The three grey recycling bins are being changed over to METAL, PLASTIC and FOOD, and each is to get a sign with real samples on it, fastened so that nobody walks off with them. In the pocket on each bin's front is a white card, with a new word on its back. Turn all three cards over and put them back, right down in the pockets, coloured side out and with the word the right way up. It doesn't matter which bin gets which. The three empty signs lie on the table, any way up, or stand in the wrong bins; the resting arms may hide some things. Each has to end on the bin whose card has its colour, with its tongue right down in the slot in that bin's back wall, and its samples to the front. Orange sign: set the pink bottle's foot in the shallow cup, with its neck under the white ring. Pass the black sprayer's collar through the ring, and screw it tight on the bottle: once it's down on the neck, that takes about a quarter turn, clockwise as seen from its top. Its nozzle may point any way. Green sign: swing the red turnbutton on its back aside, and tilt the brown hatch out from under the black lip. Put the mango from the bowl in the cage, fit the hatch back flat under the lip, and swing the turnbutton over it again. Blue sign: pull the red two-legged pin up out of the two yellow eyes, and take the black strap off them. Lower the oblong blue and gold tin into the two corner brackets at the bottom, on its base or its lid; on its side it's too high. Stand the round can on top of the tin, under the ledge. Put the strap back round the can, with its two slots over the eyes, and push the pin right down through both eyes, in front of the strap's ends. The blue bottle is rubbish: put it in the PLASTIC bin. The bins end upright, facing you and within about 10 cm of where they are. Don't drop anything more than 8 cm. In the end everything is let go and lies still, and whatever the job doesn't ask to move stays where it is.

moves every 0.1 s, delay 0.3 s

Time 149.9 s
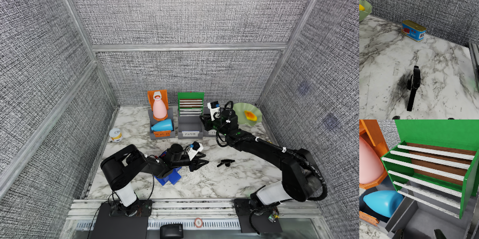C549 R531651390443528577582521553026 L542680340596523515520477405039

L527498507514500496500
L532503507514500497500
L526501505512500497500
L522497505511500496500
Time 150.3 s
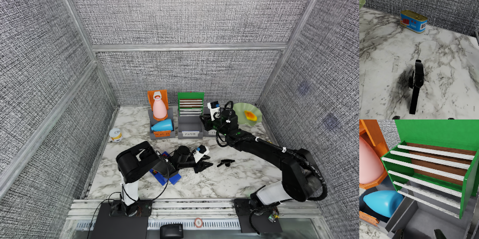C549 R531651390443528577582521553026 L550690341595528514519483403039

L520493506511500495500
L521493506511500495500
L519493504510500495500
L517491503509500495500
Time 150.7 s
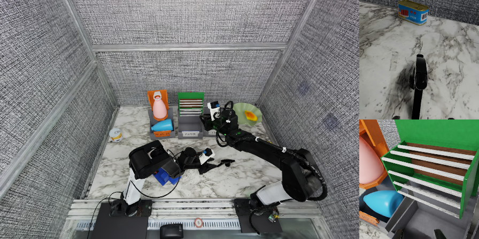C549 R531651390443528577582521553026 L556697342594531514519488403039

L515488503509500494500
L514487503508500494500
L514488502508500494500
L514488502508500494500
